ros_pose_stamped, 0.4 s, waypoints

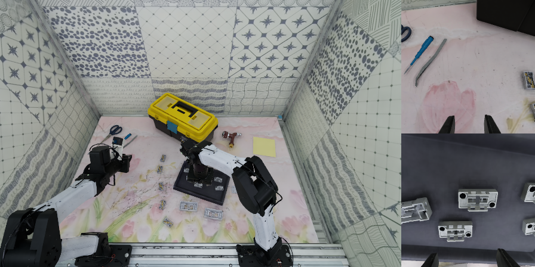R 280 -63 57, -3 0 -100, -17 -98 0, 54. L 373 278 125, 80 -14 -59, -17 -99 0, 29. Camera -109 -63 886, 63 0 -77, 0 -100 0
right_pose: {position: {x: 0.2799, y: -0.0625, z: 0.0567}, orientation: {x: 0.996, y: -0.087, z: -0.014, w: 0.001}}
right_gripper: {position: 0.0543}
left_pose: {position: {x: 0.3731, y: 0.2779, z: 0.1252}, orientation: {x: 0.887, y: -0.076, z: 0.453, w: 0.041}}
left_gripper: {position: 0.0285}

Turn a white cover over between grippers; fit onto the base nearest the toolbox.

right_pose: {position: {x: 0.2839, y: -0.0512, z: 0.0592}, orientation: {x: 0.993, y: -0.117, z: -0.005, w: 0.000}}
right_gripper: {position: 0.0545}
left_pose: {position: {x: 0.3733, y: 0.2781, z: 0.1253}, orientation: {x: 0.887, y: -0.075, z: 0.454, w: 0.041}}
left_gripper: {position: 0.0288}
